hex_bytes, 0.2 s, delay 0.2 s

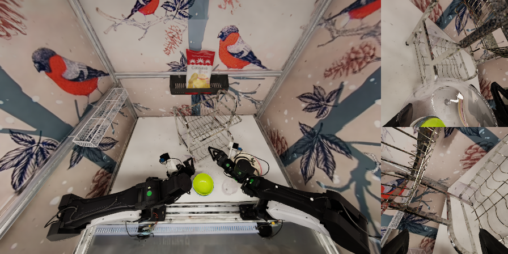R 118 580 312, -61 7 79, 40 89 23, 85. L -33 560 234, 29 44 85, 73 -68 10, 79. Camera 797, -1 77 64, 100 1 0

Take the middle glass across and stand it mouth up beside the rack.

8288747DD8E37E44F80E372B71C81389669FA8B958
